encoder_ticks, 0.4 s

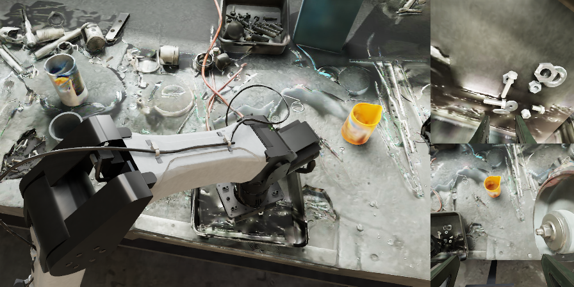R joints -14 78 98 -83 -5 -12, 278 -294 307, 47 -2 -88, -1 -100 2, 92. L joints -50 114 80 -57 1 -81, 229 -43 35, -2 -1 -100, 50 -86 0, 30. Camera -3 -3 707, 47 5 -88, 16 -99 3
1889,2932,3166,1100,1987,1908,92,1476,3342,2962,1404,2062,1130,30

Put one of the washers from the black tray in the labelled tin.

1889,2932,3166,1100,1987,1908,92,1479,3368,2964,1410,2059,1133,30
